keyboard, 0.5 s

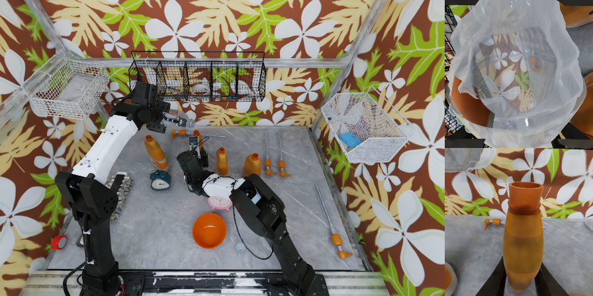R -109 673 538, -1 25 97, 100 -1 1, 37. L -234 541 601, 10 70 71, -24 71 -66, 73. Camera 800, 0 78 63, 100 0 0

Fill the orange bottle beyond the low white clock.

R> f2 k1 l1 x21 L> d9 f24 w7 k2 e4 l12 x12
